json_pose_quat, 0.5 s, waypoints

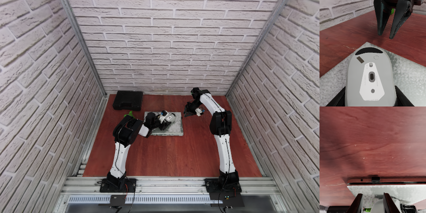R 482 -140 52, -2 42 -91, -100 1 2, 30. L 431 5 42, 53 -78 -33, -83 -56 1, 59. Camera -130 81 879, 64 -2 -77, 0 -100 2
{"right": {"position": [0.482, -0.140, 0.052], "rotation": [0.146, -0.687, 0.694, 0.160], "gripper": 0.030}, "left": {"position": [0.431, 0.005, 0.042], "rotation": [0.274, 0.722, -0.377, 0.511], "gripper": 0.059}}

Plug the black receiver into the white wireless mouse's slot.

{"right": {"rotation": [0.148, -0.687, 0.693, 0.161]}, "left": {"position": [0.430, 0.005, 0.029], "rotation": [0.279, 0.723, -0.381, 0.504], "gripper": 0.019}}
